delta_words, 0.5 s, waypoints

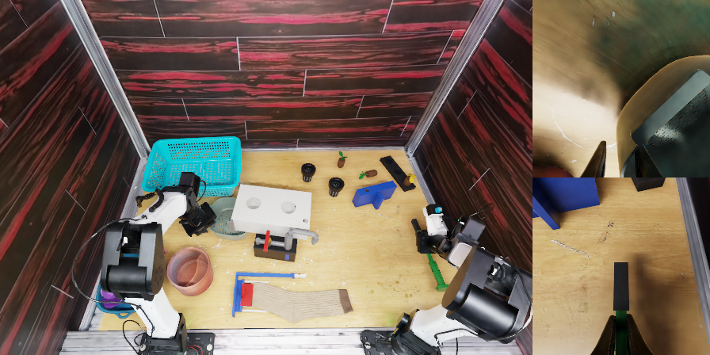R 502 839 430, -1 73 68, 100 0 2, 9. L -203 831 457, 20 96 16, 79 -26 55, 27. Camera 882, -1 78 63, 100 1 0

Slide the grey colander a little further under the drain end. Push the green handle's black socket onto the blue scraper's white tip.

R up 1 tipaway 0 close 9 L right 4 up 49 near 24 tipaway 4 cw 15 tipright 3 open 1
